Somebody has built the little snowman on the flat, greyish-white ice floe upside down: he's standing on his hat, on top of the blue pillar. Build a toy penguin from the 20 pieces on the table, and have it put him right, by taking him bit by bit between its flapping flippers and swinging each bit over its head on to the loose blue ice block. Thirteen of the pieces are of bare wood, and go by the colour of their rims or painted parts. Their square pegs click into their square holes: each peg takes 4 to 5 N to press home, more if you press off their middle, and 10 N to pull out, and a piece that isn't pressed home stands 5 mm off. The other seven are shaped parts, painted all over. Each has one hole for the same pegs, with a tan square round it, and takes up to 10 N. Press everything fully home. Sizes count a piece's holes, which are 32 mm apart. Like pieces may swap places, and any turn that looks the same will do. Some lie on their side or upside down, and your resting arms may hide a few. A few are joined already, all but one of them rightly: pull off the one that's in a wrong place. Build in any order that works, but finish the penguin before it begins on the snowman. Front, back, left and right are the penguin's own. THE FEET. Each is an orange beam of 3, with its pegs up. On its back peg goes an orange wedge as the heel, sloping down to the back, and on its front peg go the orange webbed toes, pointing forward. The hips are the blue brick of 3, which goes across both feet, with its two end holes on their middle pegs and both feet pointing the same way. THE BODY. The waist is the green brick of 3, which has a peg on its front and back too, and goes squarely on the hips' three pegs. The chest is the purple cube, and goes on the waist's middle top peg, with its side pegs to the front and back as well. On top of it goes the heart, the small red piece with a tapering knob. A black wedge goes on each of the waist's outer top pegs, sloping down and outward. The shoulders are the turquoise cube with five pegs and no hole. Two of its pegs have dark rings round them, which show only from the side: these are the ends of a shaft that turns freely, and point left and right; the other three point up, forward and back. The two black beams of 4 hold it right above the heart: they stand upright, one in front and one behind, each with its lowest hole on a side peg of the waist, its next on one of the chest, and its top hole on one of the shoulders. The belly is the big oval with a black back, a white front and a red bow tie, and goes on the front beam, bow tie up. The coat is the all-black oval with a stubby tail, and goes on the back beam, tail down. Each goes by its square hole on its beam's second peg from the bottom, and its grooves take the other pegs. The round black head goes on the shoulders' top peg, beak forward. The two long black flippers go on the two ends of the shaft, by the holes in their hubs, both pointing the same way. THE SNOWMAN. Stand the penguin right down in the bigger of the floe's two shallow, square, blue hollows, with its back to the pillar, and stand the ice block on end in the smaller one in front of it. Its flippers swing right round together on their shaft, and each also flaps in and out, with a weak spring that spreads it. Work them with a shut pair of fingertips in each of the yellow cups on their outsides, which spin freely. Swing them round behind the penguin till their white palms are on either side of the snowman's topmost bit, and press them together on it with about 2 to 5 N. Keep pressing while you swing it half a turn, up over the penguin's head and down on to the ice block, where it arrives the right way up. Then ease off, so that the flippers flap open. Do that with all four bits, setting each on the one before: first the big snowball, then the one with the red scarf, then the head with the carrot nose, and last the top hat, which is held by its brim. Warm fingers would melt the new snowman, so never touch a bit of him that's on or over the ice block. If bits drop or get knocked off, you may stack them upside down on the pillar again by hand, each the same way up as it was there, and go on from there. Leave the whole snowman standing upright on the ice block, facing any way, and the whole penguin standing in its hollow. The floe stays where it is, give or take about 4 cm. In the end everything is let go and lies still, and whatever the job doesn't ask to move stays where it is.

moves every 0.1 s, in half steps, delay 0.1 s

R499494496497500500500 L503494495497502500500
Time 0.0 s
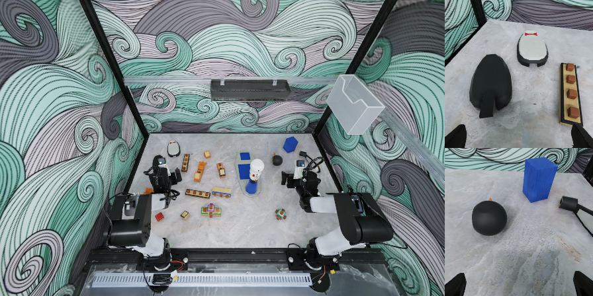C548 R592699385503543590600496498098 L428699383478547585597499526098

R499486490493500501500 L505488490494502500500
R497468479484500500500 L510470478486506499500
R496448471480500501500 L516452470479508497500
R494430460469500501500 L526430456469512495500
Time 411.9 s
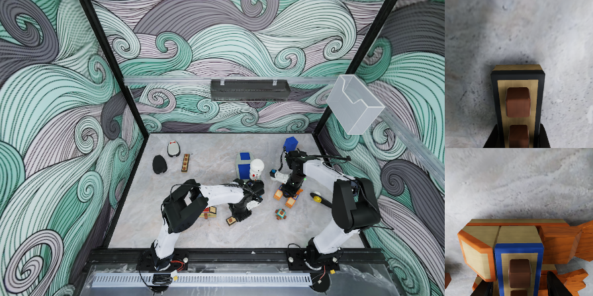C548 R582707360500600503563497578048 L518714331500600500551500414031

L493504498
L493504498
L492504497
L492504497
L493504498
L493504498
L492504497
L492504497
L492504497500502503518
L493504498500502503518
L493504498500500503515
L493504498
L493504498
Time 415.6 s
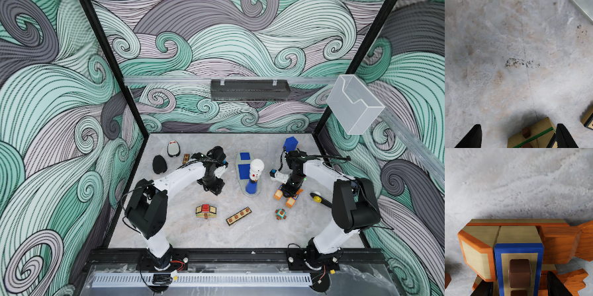C548 R582707360500600503563497578048 L488693356508599513583501444069

L458480568519480494506
L447480580520476493500
L458482568519480494500
L460482569519480494500
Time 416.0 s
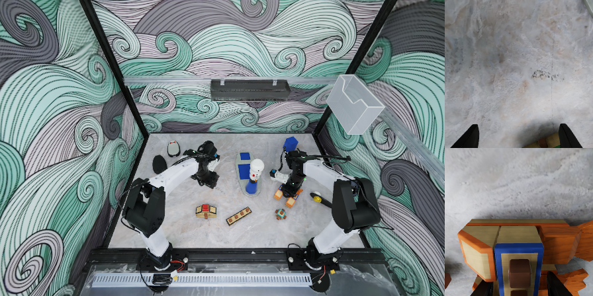C548 R582707360500600503563497578048 L480692366509598520590501456074

L455484573520480496500
L444484585520474496500
L455482573519478497500
L456478575520480496506
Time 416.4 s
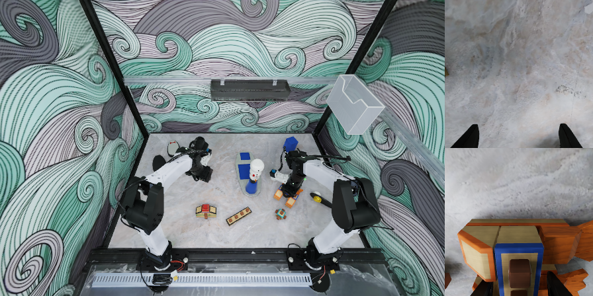C548 R582707360500600503563497578048 L473692374508596525594501466074

L450476577521478497506
L437476586523474496500
L449478573521478497500
L448476571521478497500
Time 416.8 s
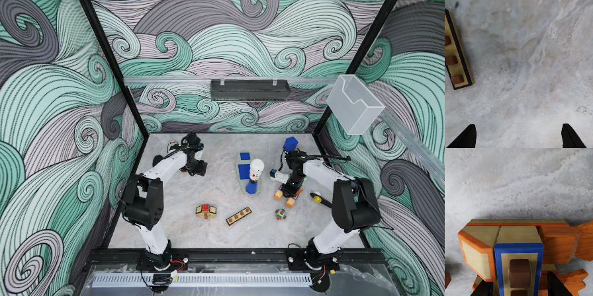C548 R582707360500600503563497578048 L465692382506595531597501477080

L445474574521478497500
L433474584524474497500
L444476573520478499500
L444474570521478500507
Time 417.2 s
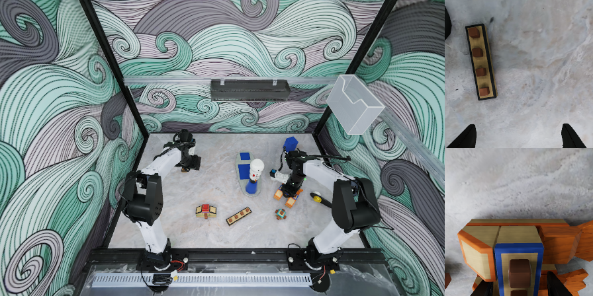C548 R582707360500600503563497578048 L457692390504593537599500488080

L440472571521478500507
L425470578524472500500
L436474566520478501500
L434474565521478503505
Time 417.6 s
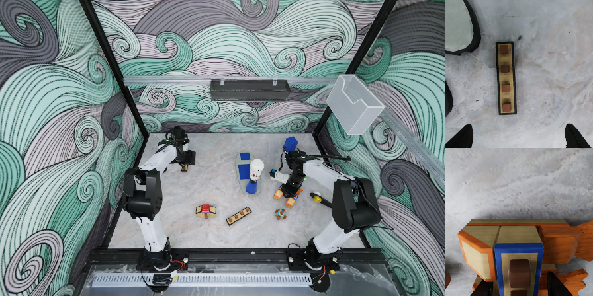C548 R582707360500600503563497578048 L449692397500591542600500499086

L432472565523476502505
L418470573524472503500
L432470562521476503500
L437480568521480503506
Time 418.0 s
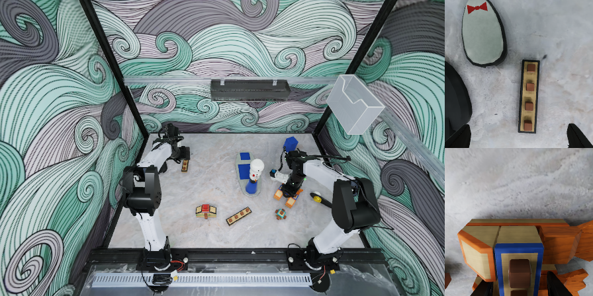C548 R582707360500600503563497578048 L440692404496589546599499510090

L441492572520482504506
L433498582520480504500
L437512586520482504500
L450516583517486504500
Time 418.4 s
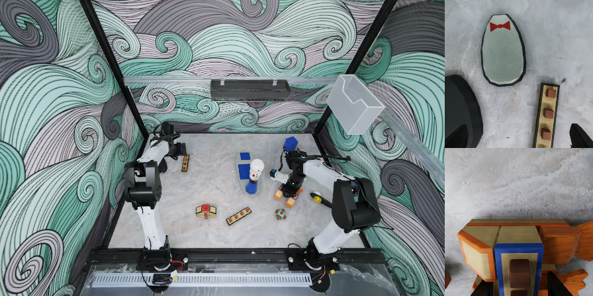C548 R582707360500600503563497578048 L433695412492587549598499519095

L463516580517490504500
L470504566515492505500
L472500553515494505500
L471496549515494505500
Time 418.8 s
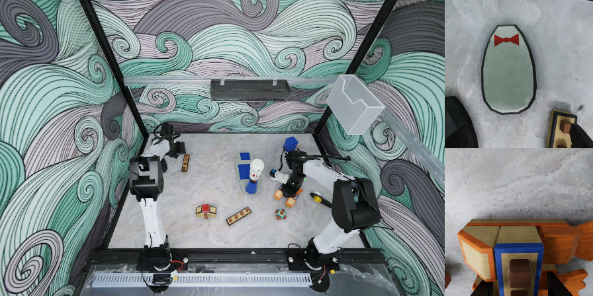C548 R582707360500600503563497578048 L430702420490586549598499522095

L472496548514494504500
L474498544514494504500
L475494538512496505500
L477488531512496505500
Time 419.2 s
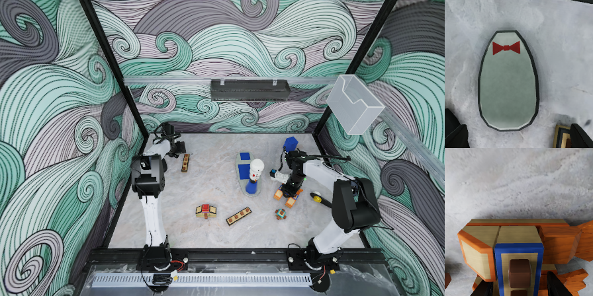C548 R582707360500600503563497578048 L429705424490586550597499522095

L475486532512496505500
L476488534512496505500
L476492534511496504500
L477494531511496504500
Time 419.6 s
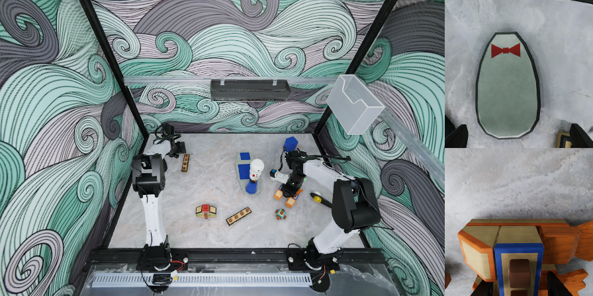C548 R582707360500600503563497578048 L428707425490585551597499523095

L477488528511496504500
L478482527511496504500
L480478525511496504500
L480478525511496504500
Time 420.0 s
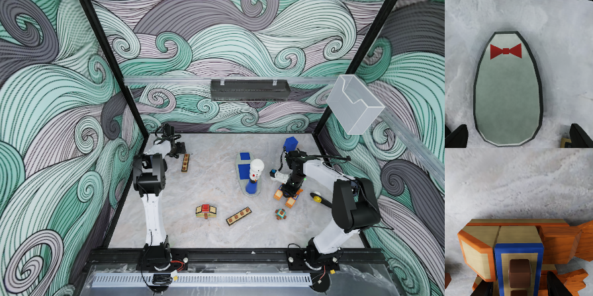C548 R582707360500600503563497578048 L428709426489585551597499523095

L480480523511496504500
L480482523510496505500
L480482523510496505500
L479482521510496505500
L480482520510496505500
L480480520510496505500
L480480520510496505500
L480482520510496505500
L480482520510496505500
L480482520510496505500
L480482520510496505500
L478488524510496505500
L477496528508496503500
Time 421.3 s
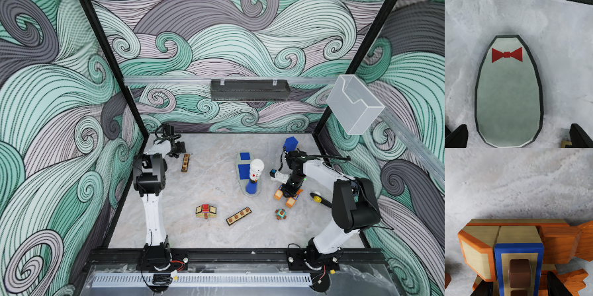C548 R582707360500600503563497578048 L428708427489585552597499523095

L478510527507496502500
L481520524
L484518519
L489512520
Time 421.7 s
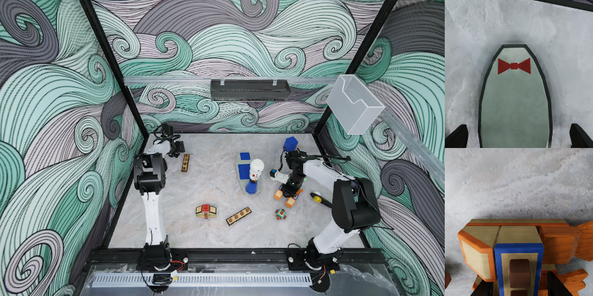C548 R582707360500600503563497578048 L425711430487584553597499525095

L490504519
L491504521
L490504516
L490506516
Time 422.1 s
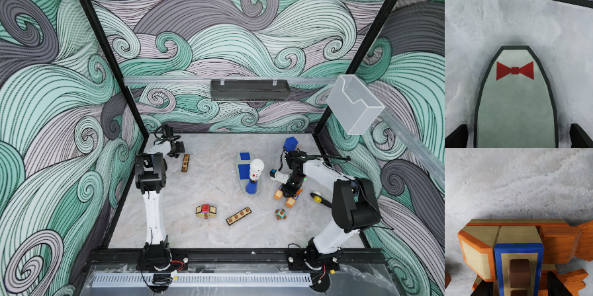C548 R582707360500600503563497578048 L425713432487584553597499525095

L490508516
L492506515
L492502512
L494500508
